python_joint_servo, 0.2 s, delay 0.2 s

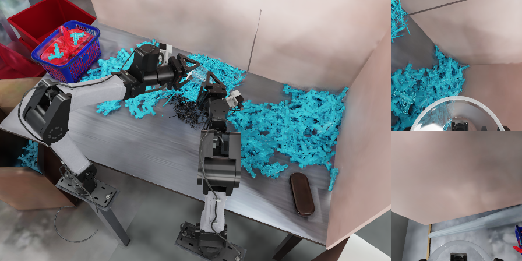R joints 21 101 43 66 -13 109, 439 -19 236, 82 55 12, -8 33 -94, 54. L joints -18 87 60 10 17 -71, 439 38 256, 77 -56 -30, 9 -37 93, 67. Camera -234 -290 1001, 51 24 -83, 42 -91 0
right.servo_j([0.359, 1.759, 0.743, 1.143, -0.230, 1.908])
right.gripper.move(0.054)
left.servo_j([-0.318, 1.514, 1.046, 0.171, 0.304, -1.245])
left.gripper.move(0.067)

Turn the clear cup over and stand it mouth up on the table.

right.servo_j([0.367, 1.762, 0.710, 1.222, -0.227, 1.941])
right.gripper.move(0.053)
left.servo_j([-0.327, 1.479, 1.047, 0.130, 0.305, -1.234])
left.gripper.move(0.065)
